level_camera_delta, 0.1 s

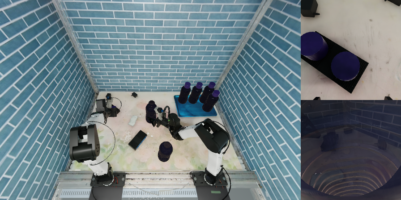R 26 750 496, -78 14 61, 62 0 79, 73. L -284 784 555, 5 71 70, 100 0 -8, 67. Camera 882, 1 76 65, 100 -2 0

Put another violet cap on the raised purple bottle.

R500500500500500500459 L493493506499499499501
